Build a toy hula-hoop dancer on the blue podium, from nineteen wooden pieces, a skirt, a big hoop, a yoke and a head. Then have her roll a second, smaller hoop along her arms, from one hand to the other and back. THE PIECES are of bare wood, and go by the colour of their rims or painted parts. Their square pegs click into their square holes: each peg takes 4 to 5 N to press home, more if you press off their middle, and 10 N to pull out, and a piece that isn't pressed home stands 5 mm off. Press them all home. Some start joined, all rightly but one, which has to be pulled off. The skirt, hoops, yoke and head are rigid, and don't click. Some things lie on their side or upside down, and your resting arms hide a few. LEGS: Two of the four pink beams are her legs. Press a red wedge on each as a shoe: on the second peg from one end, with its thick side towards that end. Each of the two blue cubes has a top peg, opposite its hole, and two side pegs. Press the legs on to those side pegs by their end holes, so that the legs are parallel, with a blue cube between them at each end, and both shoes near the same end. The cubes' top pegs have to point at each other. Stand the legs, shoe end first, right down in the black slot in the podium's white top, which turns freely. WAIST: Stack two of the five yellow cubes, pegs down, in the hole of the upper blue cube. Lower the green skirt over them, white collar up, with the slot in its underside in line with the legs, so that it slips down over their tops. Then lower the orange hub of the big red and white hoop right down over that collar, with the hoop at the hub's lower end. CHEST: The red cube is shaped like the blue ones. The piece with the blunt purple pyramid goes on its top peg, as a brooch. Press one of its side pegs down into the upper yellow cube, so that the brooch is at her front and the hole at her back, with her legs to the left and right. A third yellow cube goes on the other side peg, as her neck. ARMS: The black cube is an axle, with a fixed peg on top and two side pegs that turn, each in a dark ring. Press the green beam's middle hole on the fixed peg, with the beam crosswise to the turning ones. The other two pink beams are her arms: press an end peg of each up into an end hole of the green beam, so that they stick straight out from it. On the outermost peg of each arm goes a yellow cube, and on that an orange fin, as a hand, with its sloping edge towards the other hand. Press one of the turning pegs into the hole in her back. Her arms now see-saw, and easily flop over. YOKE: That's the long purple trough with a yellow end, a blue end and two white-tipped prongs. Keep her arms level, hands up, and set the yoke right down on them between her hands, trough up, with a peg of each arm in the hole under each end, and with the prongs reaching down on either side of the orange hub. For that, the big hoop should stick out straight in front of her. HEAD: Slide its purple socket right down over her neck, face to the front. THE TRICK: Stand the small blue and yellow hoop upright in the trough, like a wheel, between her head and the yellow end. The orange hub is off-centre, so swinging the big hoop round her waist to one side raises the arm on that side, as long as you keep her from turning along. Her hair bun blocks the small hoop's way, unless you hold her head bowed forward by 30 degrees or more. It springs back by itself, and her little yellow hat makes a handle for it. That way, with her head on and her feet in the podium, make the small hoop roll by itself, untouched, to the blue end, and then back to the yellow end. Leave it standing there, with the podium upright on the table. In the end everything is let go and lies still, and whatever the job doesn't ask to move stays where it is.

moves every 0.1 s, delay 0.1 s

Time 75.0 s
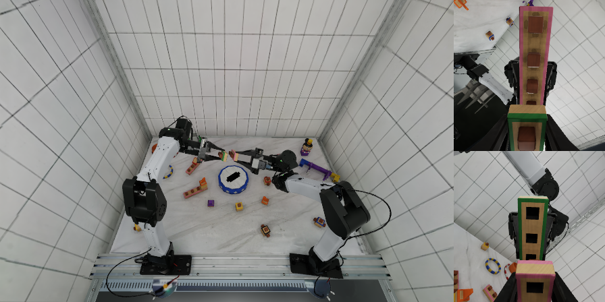C550 R505642365403477509523430567031 L492643368597523491523430568031

L502489497503501497490
L502490496502501497490
L502490496502502497490
L502490495501502497490
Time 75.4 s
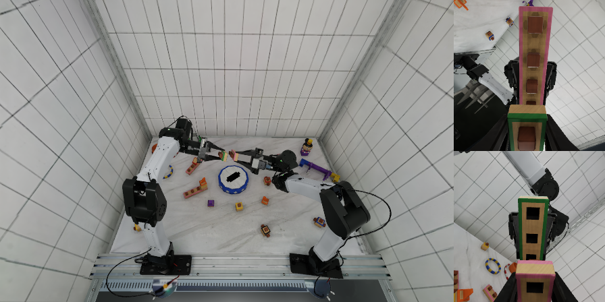C550 R505642365403477509523430567031 L492643369597523492523430568031

L502490495501502497490
L502490496502501497490
L502490497502501497490
L502490497502501497490
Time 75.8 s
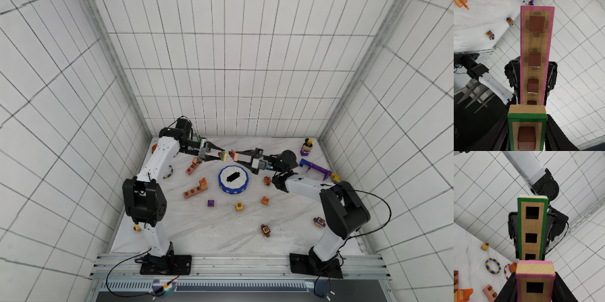C550 R505642365403477509523430567031 L492643368597523491523430568031

L502490496502502497490
L502490495502502497490
R498502501 L501495498501501498490
R496503502500500501490 L500498500501500499490
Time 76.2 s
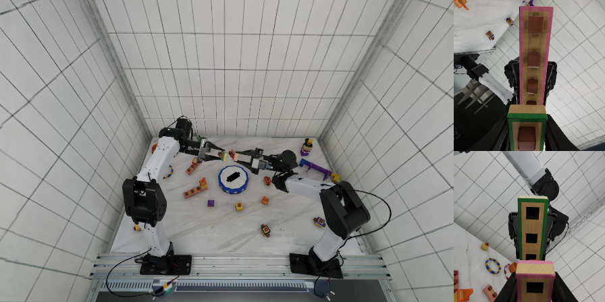C550 R505642365403477509523430567031 L492643368597523492523430568031

R495504503 L500500501500500500490
R494503503500499502490
R495501503500499503490
R496499502500499503490
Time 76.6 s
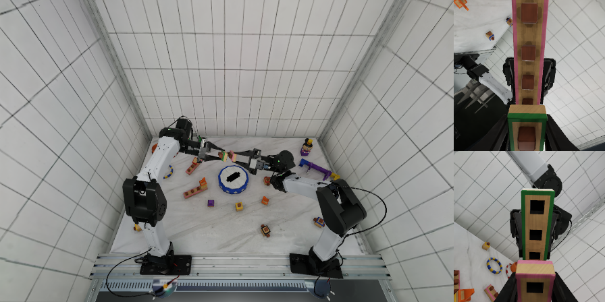C550 R503645366403477509523430568031 L492644369597523491523430568031

R496500502499499503490 L500498499
R496500502499499503490 L500498499
R496499502499499503490 L500498500
R498499501 L500498500
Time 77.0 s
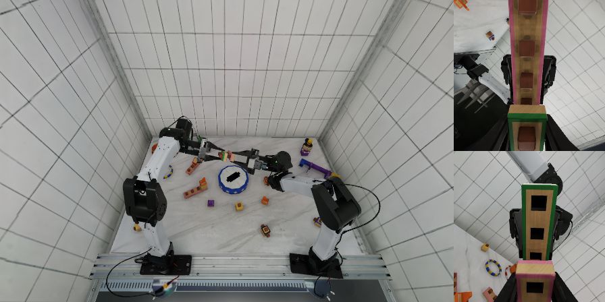C550 R501646367403476508523431568031 L492644369597523491523430568031

R500497500 L500498500
R501496499 L500498500
R500497499 L500498500
R501497500 L500498500
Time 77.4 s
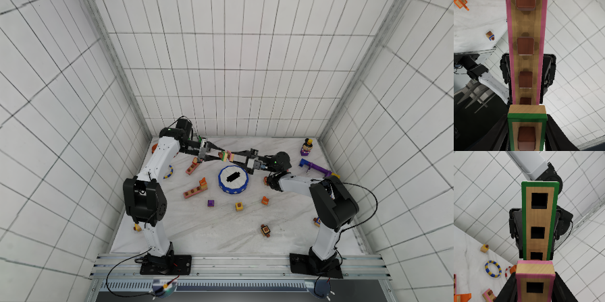C550 R501646367404475508524431568031 L492644369597523491523430568031

R500498500 L500498500
R501498500 L500498500
L500498500
L500498500
L500498500
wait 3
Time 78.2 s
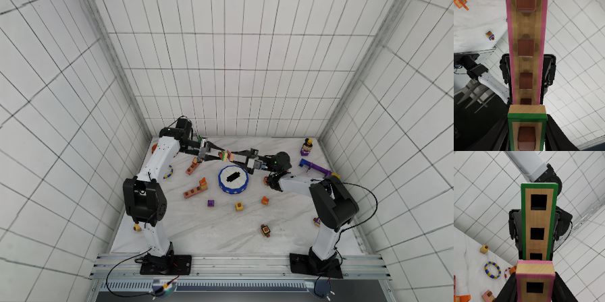C550 R501645367404474508524431568031 L492643369597523491523430568031

hold
hold
R500500501501501500490
R499499503
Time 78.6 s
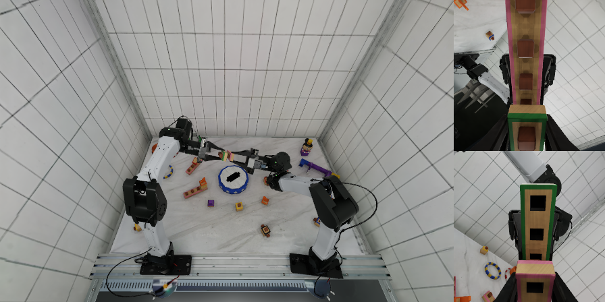C550 R501645367404474508524432569031 L492643369597523491523430568031

R498500503
R498499502
R498500501
R497500500
R497499500
R497500500
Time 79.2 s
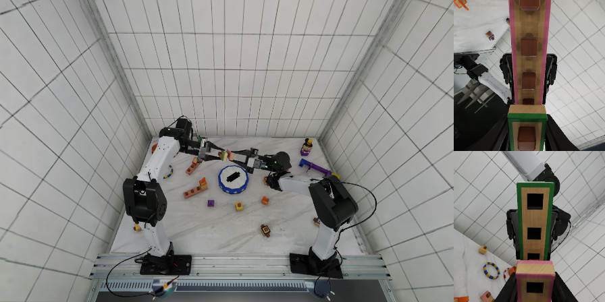C550 R501645368404473508525432569031 L492643369597523491523430568031

R496500500
R496501500
R497501500
R497502501
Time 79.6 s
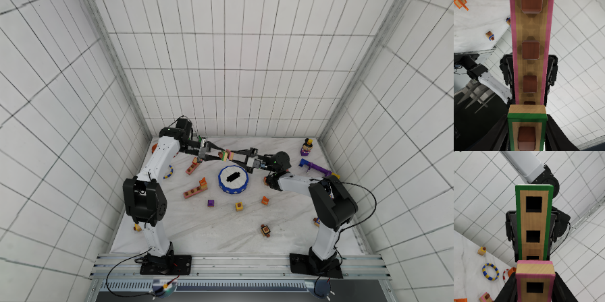C550 R500644368404473508525431568031 L492643369597523491523430568031

R498502501
R498503501
R498503501
R498503501
R498502501
R498502500
R498502500
R498502500
R498502500
R498502500
R498502500
R498502500
R498502500
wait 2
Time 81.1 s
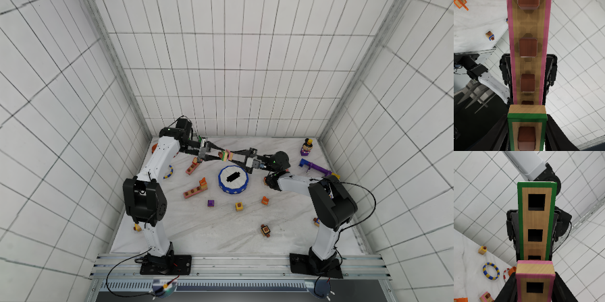C550 R500645368404474508525431568031 L492643369597523491523430568031

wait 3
R500498500
R500498499
R499498500
R499498499
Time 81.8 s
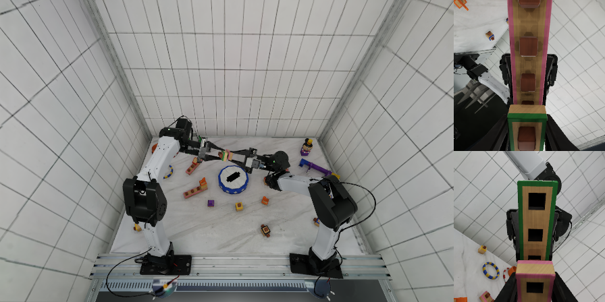C550 R499645368404474508525431568031 L492643369597523491523430568031

R499498499
R499498499
R498498500
R496497500500500501490
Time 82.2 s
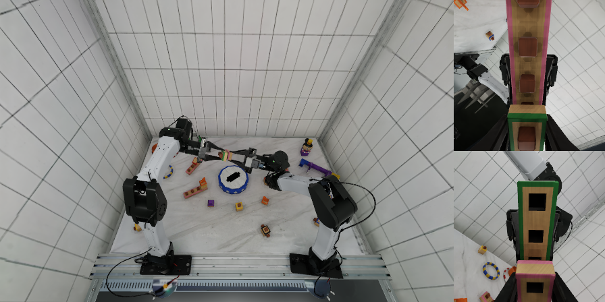C550 R499645368404474508525431568031 L492643369597523491523430568031

R495498500
R495500500
R491498499 L502501499
R488497497 L504502498499501500490
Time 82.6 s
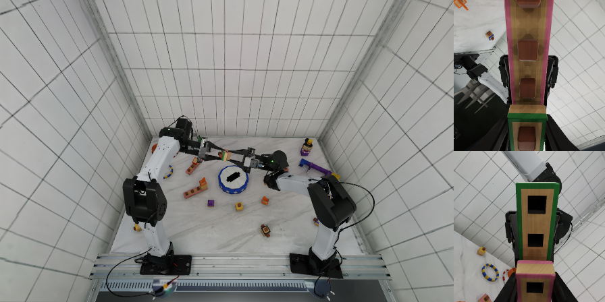C550 R498644368404473508525431568031 L492643369597523491523430568031

R488496495500498500490 L506504496499502501490
R488496493 L508505494498503501490
R490497493 L508505495498502501490
R491498493 L507505495498502501490
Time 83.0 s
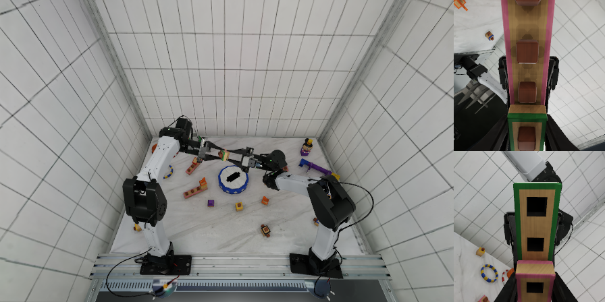C550 R496644368404473509525431568031 L492643369597523492523430567031

R492498493 L507505495498502501490
R492498493 L507505495497502501490
R492498493 L507505495497502501490
R492498493 L507505495498502501490
R497500496 L504504497
R502501498500499500490 L502503498498501500490
R506502499 L500502499499500500490
R509503500 L499502500
R511504500499500500490 L498501500
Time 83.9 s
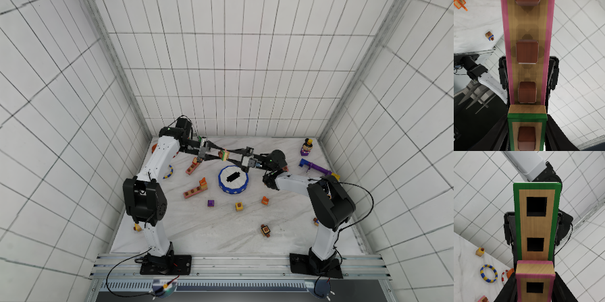C550 R496644368404473509525431568031 L492643369597523492523429567031

R510504500 L498501500
R509504499
R506504499
R503504499 L500502499
R500504499 L500502499
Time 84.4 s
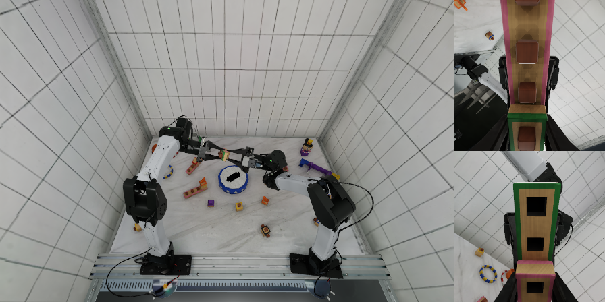C550 R496643368404473509526431568031 L492643369597523491523429567031

R500503500 L500502499
R500503500 L500502499
R501503500 L500502500
R501503501
R502503501
R502502500
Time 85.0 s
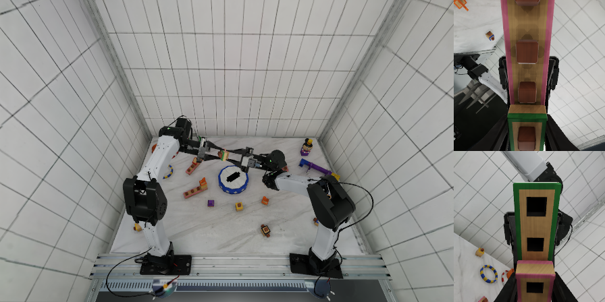C550 R496644368404473509526431568031 L491643369597523491523430567031

R502502500
R502502500
R502502500
R502502500
R502502500
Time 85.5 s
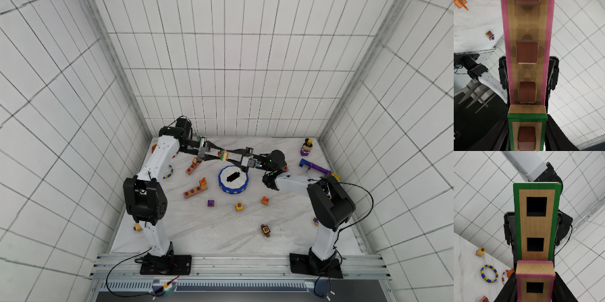C550 R496644368404473509526432568031 L491643369597523491523430568031

R502502500
R502501500
R502502500
R504502500
R507502500
R509502499
R510502498
R509502497
R509501497
R508501497
R508501497
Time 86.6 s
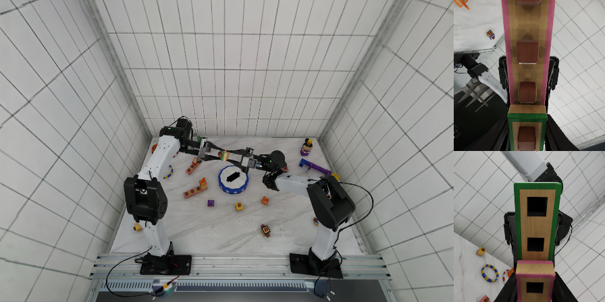C550 R496644368404473510526432569031 L491644369597523490523431568031

R508501497
R508501497
R508501497
R507501497
R506500498
R505500499
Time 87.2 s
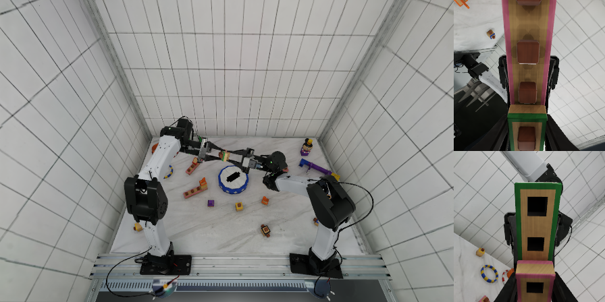C550 R496644368404472509526432568031 L492644368597523490524431568031

R505500499 L499499500
R505500499
R505500499
R505500499 L499499500
R505500499
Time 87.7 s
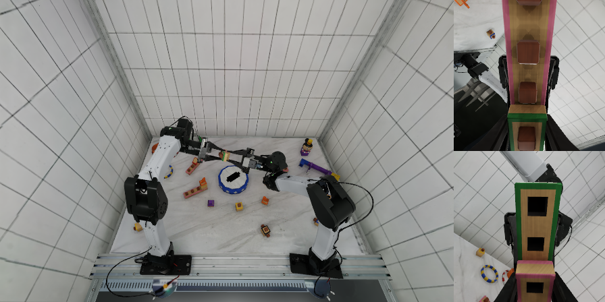C550 R497644368404472509526432568031 L492644368597523490524431568031

R505500499 L498499500
R504500500 L498499500
R503500500 L497499500
R502500500 L497499501
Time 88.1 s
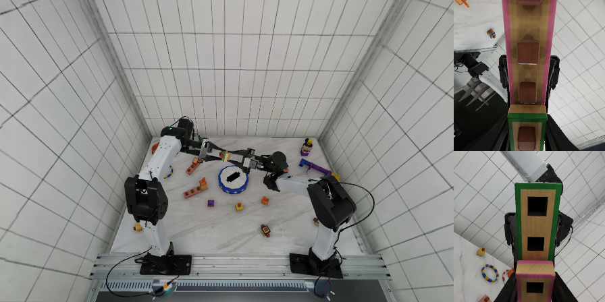C550 R497644367404473509526432568031 L493644368597523489524431568031

R502500500 L497498501
R502500500 L496498501
R502500500 L496498501
R502499500 L497498501
R502500500 L497498501
R502500500 L496498501
R502500500 L496498501
R502499500 L496498501
R502499500 L496498501501498500525
R502499501 L496499501501498500525
L493498501501498500522
R498495499 L494497499
R495494497 L493497498
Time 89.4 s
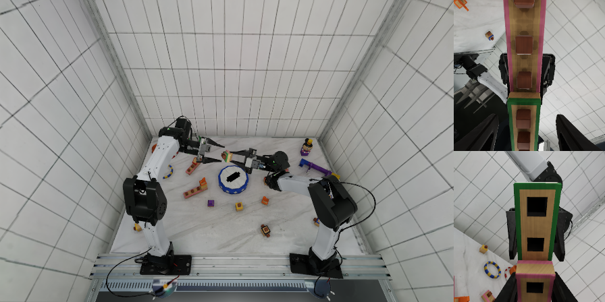C550 R499646368404474509524432569030 L491643369597523492522431569054

R495494498 L491496499
R495493498 L488496501503501500500
R495493499 L487501504503502500500
R496492497497500501490 L488504506506502500500
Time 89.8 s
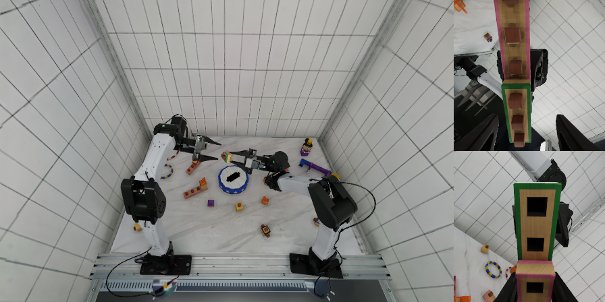C550 R499646368404475508524432569031 L487640370597523494521428566054

R498490495493499501490 L490504507510503500500
R501488492486498502490 L496503503514504500500
R503486490482497502490 L502501501518504500500
R504486490477496502490 L507500498521504500500
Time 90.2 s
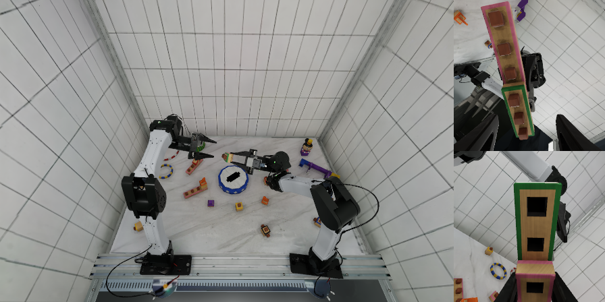C550 R500646367403476508522435573031 L483639372597524496521422559054

R505487490474496502490 L509498495523504500500
R505488490472495502490 L511493491526504500500
R505490490471495502490 L512490491528504500500
R505489490471495502490 L514492491528505500500
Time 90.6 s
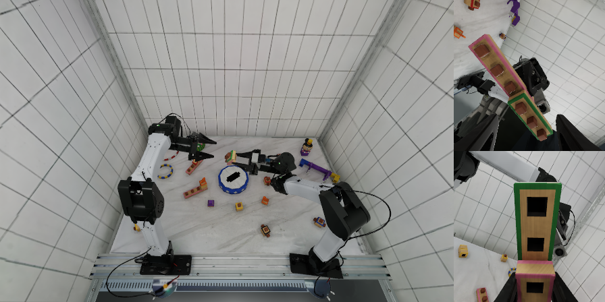C550 R503643363403477509519456588031 L483639370597523499521412543054

R505490490471496502490 L515494493527504500500
R505489490471496502490 L514495494526503500500
R505489490471496502490 L514495494526503500500
R506490490471496502490 L513492495526502500500
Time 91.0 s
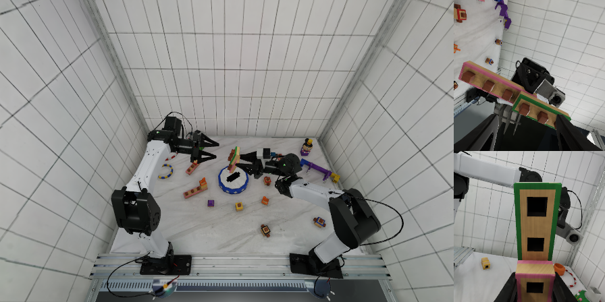C550 R506641359403479510515481597031 L486636366598521501520404521054

R506492490470496502490 L513492496526502500500
R505492490470496502490 L513493497525501500500
R505492490470496502490 L513493497525501500500
R505491491471496502490 L513493497525501499500
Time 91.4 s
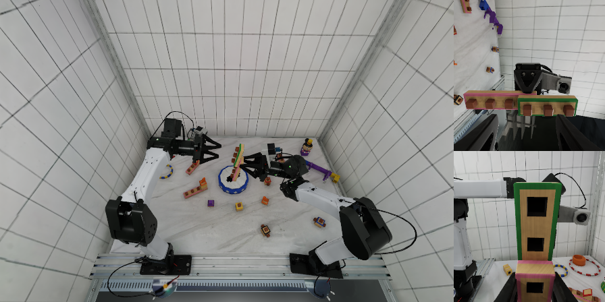C550 R509639355403481512510509599031 L488633363598518503518402499054

R506491491471496502490 L512492497525500499500
R505492491471496502490 L512491496525500498500
R505493490470496502490 L512489496525500498500
R505493489470496502490 L512488496525500497500
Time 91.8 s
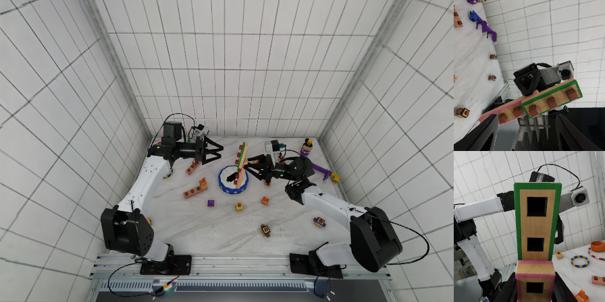C550 R512637351402483513506535593031 L490632360599514505515403479054

R506493490471496502490 L512488497525499497500
R505493491473497502490 L512489496524499496500
R504494492475497502490 L512488496524499496500
R501496495480498502490 L512486495524499495500
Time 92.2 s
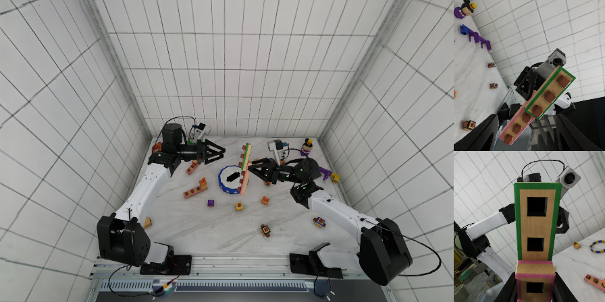C550 R515636347402485513502559581031 L492630356599509505511409461054

R500496497485499501490 L511485495524499495500
R498497500490500501490 L511485494524499494500
R498497500495500501490 L511485494524498494500
R497496501 L514486495522498494500
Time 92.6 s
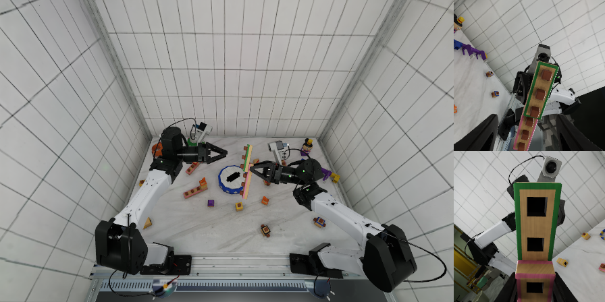C550 R516636346402487514500570571031 L494628354600504505506416447054

R497496501 L516486496520498494500
R497495501 L514488499515498495500
R497495501 L513491501511497497500
R497494501 L512493503508496497500
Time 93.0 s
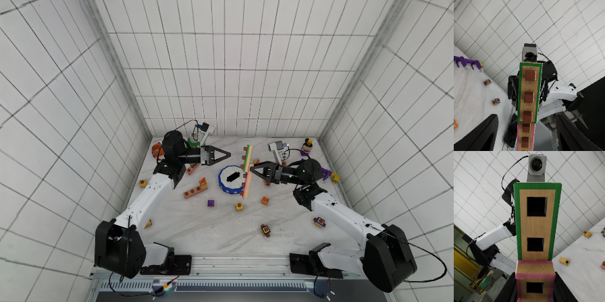C550 R517636346402487513500572569031 L497626351600499503501426433054

R497494501 L513495504507496498500
R497495501 L514495504507496498500
R497495501 L514497505505496498500
R497494501 L514497506505496499500
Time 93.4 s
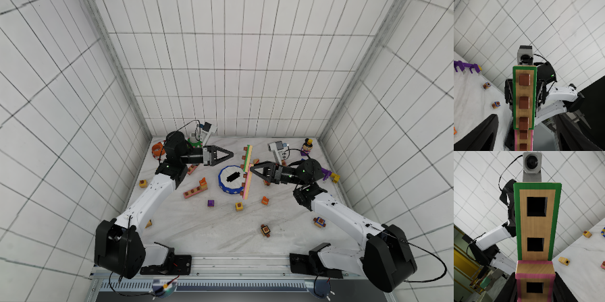C550 R517636346402487513500572569031 L500625350600498503500428431054

R497495501 L511498507505496499500
R497494501 L508498508504496499500
R497495501 L507499508504496499500
R497495501 L506498508504497499500
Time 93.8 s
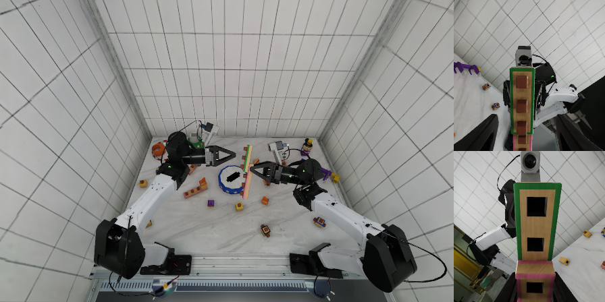C550 R517636346402487513500572569031 L501625349600497503500428431054

R497494501 L506499508504497499500
R497495501 L506499507504497499500
R497494501 L506499507504497499500
R497495501 L506498507504497499500
R497494501 L506498507504497499500
R497494501 L506498507504497499500
R497494501 L506498507504497499500
R497495501 L506498507504497499500
R497495501 L506498507504497499500
R497495502 L504498505504498499500
